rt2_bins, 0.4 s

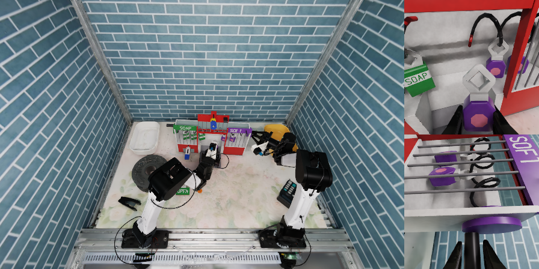R 490 -240 165, 64 77 -3, 5 0 100, 25. L 427 -19 112, 95 -31 -9, -31 -95 -2, 33. Camera -126 60 893, 64 -1 -77, 0 -100 1

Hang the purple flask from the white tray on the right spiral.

0 128 128 128 128 128 128 187 128 128 128 128 128 128 255
